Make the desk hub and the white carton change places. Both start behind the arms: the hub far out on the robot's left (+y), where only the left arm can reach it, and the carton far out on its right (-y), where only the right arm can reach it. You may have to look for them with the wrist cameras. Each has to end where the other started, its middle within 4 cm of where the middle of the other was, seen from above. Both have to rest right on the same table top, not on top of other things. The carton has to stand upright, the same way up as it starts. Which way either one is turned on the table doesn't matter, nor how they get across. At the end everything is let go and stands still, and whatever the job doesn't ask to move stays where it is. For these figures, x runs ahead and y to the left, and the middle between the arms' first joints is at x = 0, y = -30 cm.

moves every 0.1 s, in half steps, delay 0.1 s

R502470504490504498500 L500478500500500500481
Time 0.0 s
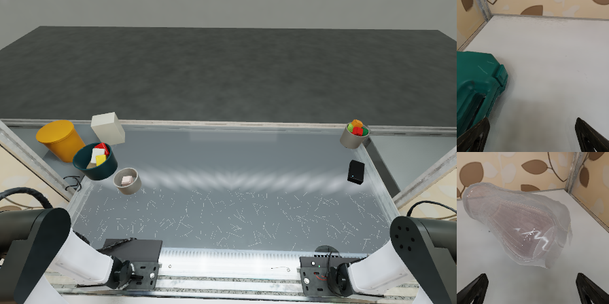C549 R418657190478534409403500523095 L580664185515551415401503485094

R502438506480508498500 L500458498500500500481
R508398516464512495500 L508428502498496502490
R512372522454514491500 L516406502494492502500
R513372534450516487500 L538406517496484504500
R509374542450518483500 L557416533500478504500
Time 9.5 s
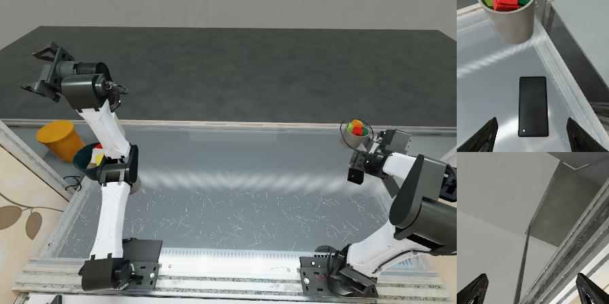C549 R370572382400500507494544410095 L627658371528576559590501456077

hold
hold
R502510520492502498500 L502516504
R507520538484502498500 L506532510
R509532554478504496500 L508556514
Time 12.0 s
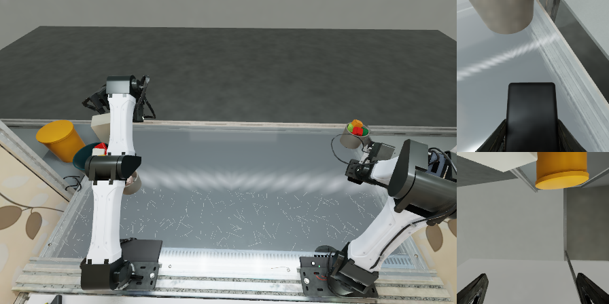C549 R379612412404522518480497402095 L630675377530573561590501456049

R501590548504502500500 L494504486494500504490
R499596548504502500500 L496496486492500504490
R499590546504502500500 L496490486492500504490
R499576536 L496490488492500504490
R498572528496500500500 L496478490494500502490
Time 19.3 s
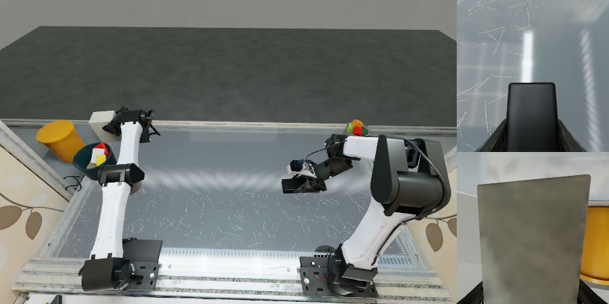C549 R369656427407529521479506402078 L560670353438578499494497600049

R498476498 L482530470490482510490
R500446496500500504490 L486522474490490508490
R502416494500502506490 L488518474490494508490
R504410494502502508490 L488510472490496506490
R530398502498510504490 L488508470488496506490
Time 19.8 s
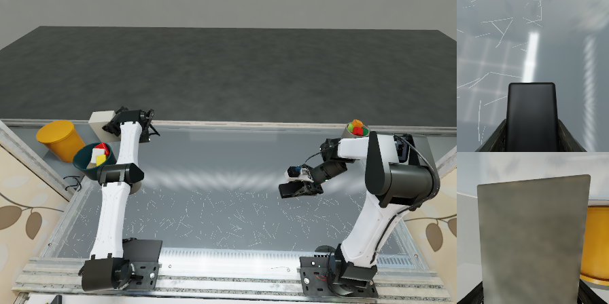C549 R368656426407530521478503402078 L559675353437577496489496599049

R556388513498518502490 L490510470488496504490
R580390519494524500490 L492512470486496504490
R570406513496520500490 L492512470486494504490
R582414515496522500490 L494512470486494502490
R588418513494524500490 L494512470486494502490
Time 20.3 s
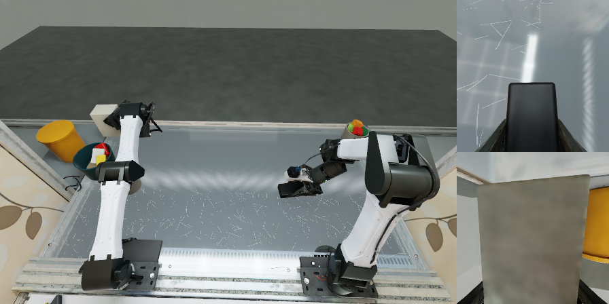C549 R377647429411533530468500405078 L559675353435576496489495599049

R596420510492526500490 L496512470486496500490
R584428507494522502490 L496512470486496500490
R588434507494522502490 L496512470486496500528
R588436505494522502490 L498512470488496498528
R596434504494526502490 L498506476490496500520
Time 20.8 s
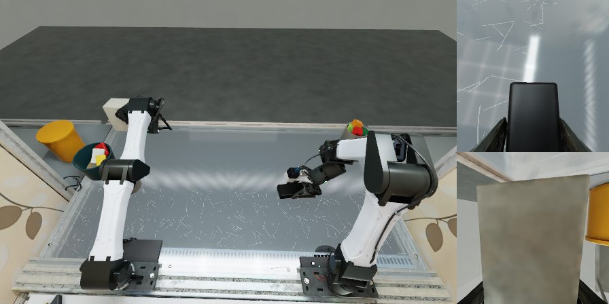C549 R391644432416537540455496411078 L558677350436576492487499599075

R584430503496522502490 L500494490
R588424501498522502490 L500492500
R590426499498522502490 L500492502
R598424498500524502490 L500492504
R584422497502522502490 L500492506
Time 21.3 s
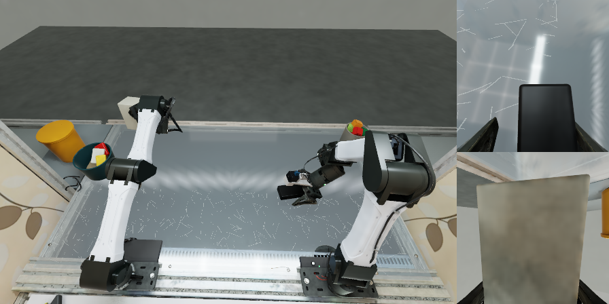C549 R406643434424542549442491419077 L558677348436576489485502599076

R588420495504522500490 L500484508
R588424493502522500490 L502474508
R592432491500524502490 L504468510
R584440491500522502490 L504468510
R578438489500520502490 L506460510
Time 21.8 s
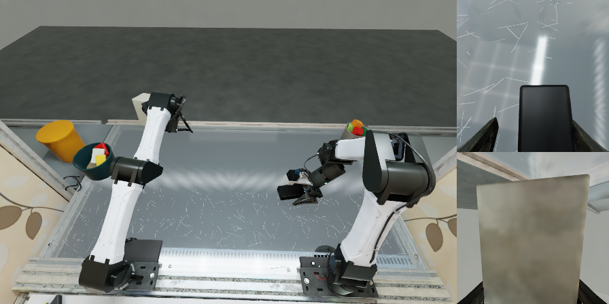C549 R422640434433545559431491428077 L558675348436575487485504599076

R566436489502518502490 L508454508506502500500
R556436487502514502490 L508452508506504500500
R552432487504514502490 L508456508506504500500
R548430487506512502490 L508462506
R542434489506510502490 L506468506
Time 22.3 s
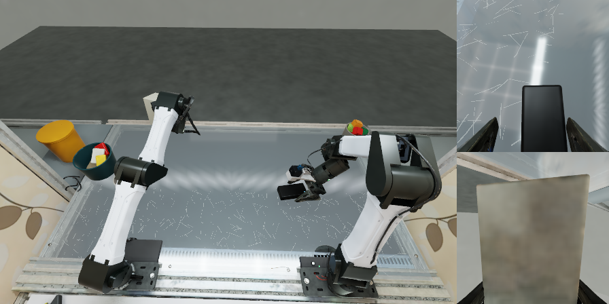C549 R431639434438547563425490435077 L559670348435575488486504599076

R536438487506508504490 L506470506
R534440487506508504490 L506470508506502500500
R534440489506508504490 L506470510506502498500
R536440489506508502490 L508472510508502498500
R532438491508508502490 L506476508508502498500
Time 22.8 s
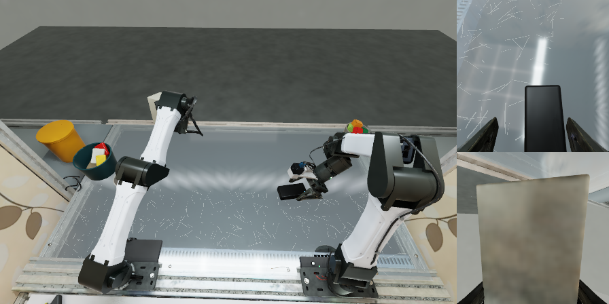C549 R435639433441548565423489437077 L559667348435575488486504599076

R526438492508506502490 L506480508506502498500
R520444492508504504490 L506484508506502498500
R518442492508502504490 L506486510506500498500
R518442492508502504490 L506488510508500498500
R518442492508502502490 L506488510508502498500
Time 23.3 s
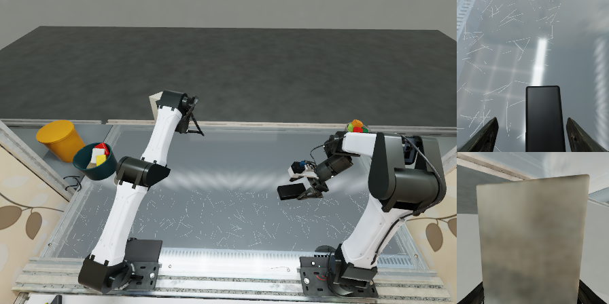C549 R436636434442547566422490439077 L559665348435575488486504599076

R514460492506502504490 L506490508506502498500
R504478492 L504492506
R496486494 L502498504
R494482500506498500490
R494488502
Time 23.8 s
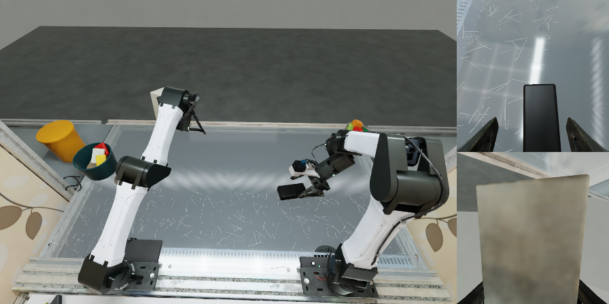C549 R439632432442546568421489440077 L560664349436576490487502599076

R496490502
R496494502
hold
R498506500
R500506500
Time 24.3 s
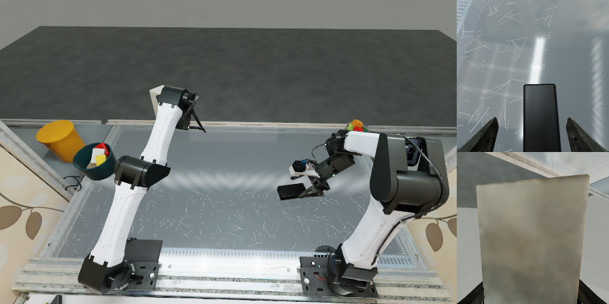C549 R439631433442545569421491440077 L560664349436576490487502599076

hold
hold
hold
R528500498496508500490 L506476488498508498519
R558498493494516498490 L514450476494514496519
R582496489492524498490 L527434460492522492510
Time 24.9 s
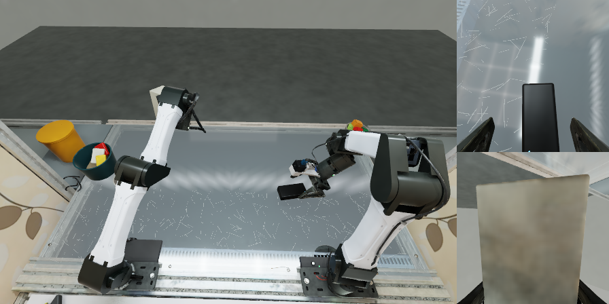C549 R440629432443544569420491440077 L561661349437577494489499599094

R604506486488532496490 L535434443486526490500
R610518482484536498490 L539440435482530490500
R578514487488526498490 L527466444480522494500
R572508485488526498490 L529476442480522492500
R576504483488528496490 L535480439480522492500
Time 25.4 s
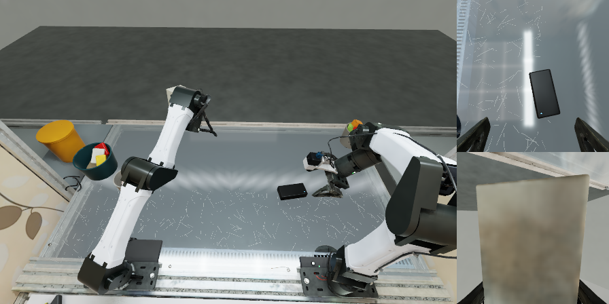C549 R457629430456548576411491455077 L569648343442581505506499600094

R588500479488532496490 L547474435482526488500
R578496481492528496490 L535480447486520492500
R582498479492528496490 L533484447486520490500
R584500477492530496490 L537488445486520490500
R592498475492534496490 L549484441488526488500
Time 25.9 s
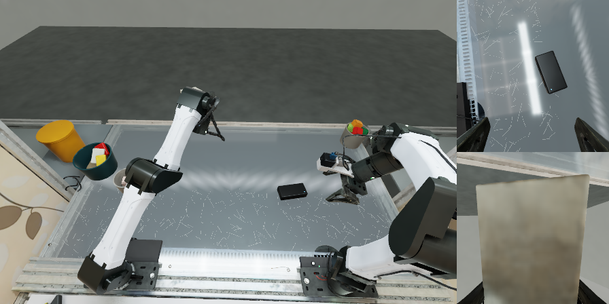C549 R471629427469552580405490469077 L579641336450586512522499597094

R576496477492528496490 L535490451488518492500
R580496475494530496490 L533494449486518492500
R582496473494530494490 L537498449486518490500
R592502471492534496490 L547494445488522488500
R580498477494530494490 L533496453490516490500
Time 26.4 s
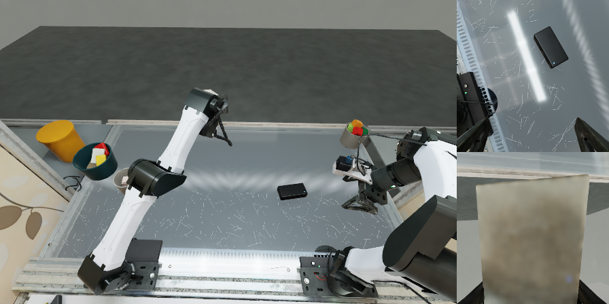C549 R485629422483555582401491485077 L589638328460590518540499592094

R582498473494530494490 L531502453490514490500
R584518471492532498490 L535506449488516490500
R591526465490536498490 L545508441488520488500
R580522471490530498490 L531510451488512492500
R584506469494532494490 L527514450486512492500
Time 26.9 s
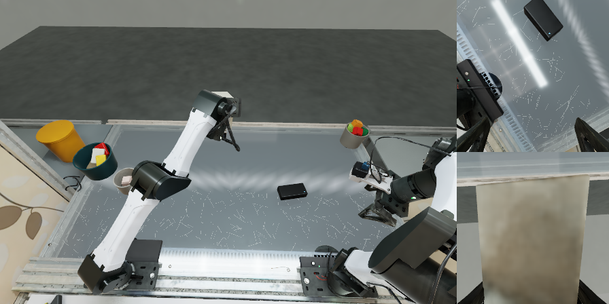C549 R499628416499557582400493503077 L598636319473594522555497584094

R583500467496532494490 L529518446484514494500
R593534460490536498490 L539520437484518492500
R577540467490530500490 L527516452486512494500
R581526465494532496490 L523518450486510494500
R583524465494534496490 L527520446486512492500
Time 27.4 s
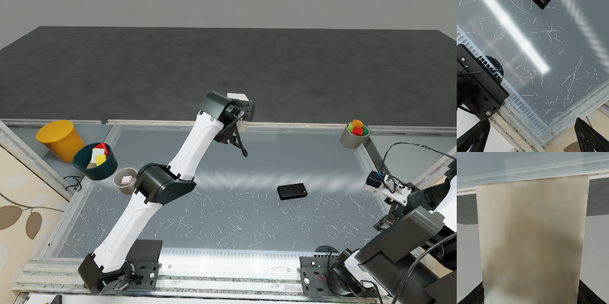C549 R512627410514558580402497519077 L605637311482596519565497576094

R591516457494538494490 L535522435486518490500
R577498465498530492490 L525518454488510494500
R581498463500532492490 L525518454488508492500
R585504461500534492490 L529520450488512492500
R593514452498538492490 L537522437486518490500
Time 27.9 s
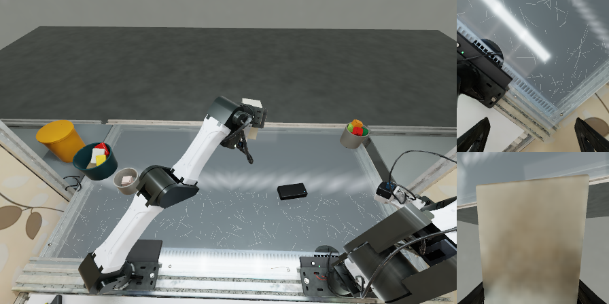C549 R524627404528559576406499535077 L612639301491598516576496565094

R575516461496530494490 L527518454488510492500
R577518457496532494490 L523518462490506494500
R579516455496534494490 L521518462490506494500
R589528449496538494490 L523518454490510494500
R597532438496542494490 L515516466490504496500
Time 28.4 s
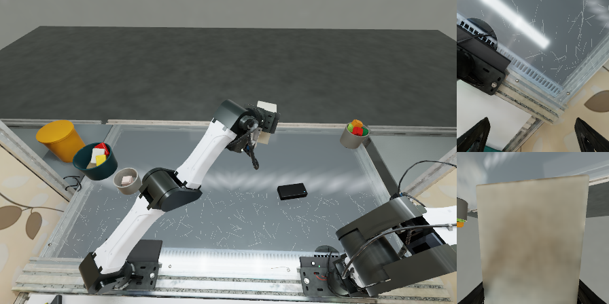C549 R536624396543557570414503551077 L617640292499599511583495555094

R601546434494544496490 L508514482494498498500
R599550434494544496490 L502514494496494500500
R597548434496544494490 L500514496496494502500
R595550434496544494490 L500512498496494504500
R593552434496542494490 L498512498496494504500
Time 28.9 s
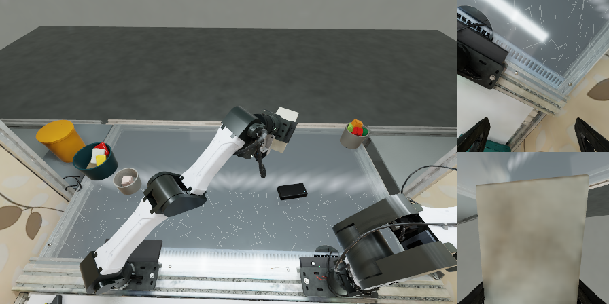C549 R551625384560555558428506569077 L618640289502600509584494554094

R591546431498544492490 L498512498498496504500
R591548429498544492490 L500510498
R587550429498544492490 L500506500
R585546425498544492490
R585552421498544492490
